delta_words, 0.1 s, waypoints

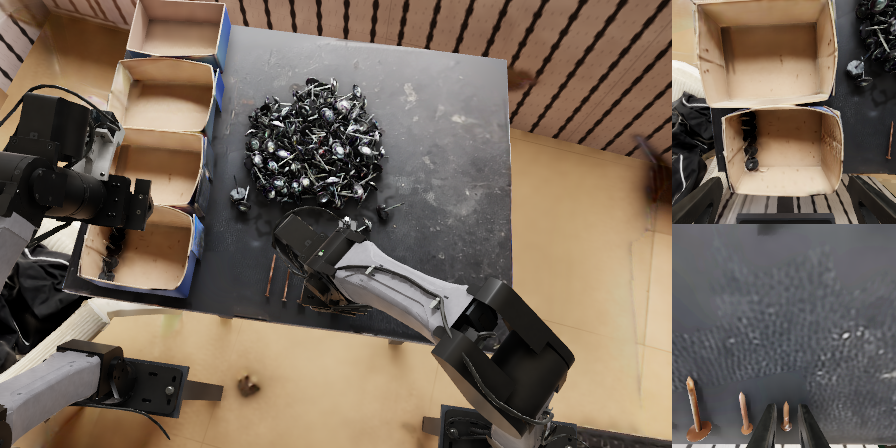R 3 889 169, 1 100 0, 99 -1 -15, 17. L -315 715 274, 3 96 28, 99 0 -13, 92. Camera 903, 0 95 32, 100 0 0

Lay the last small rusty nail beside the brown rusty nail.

R up 1 tipleft 1 open 1 L right 0 cw 1 open 1
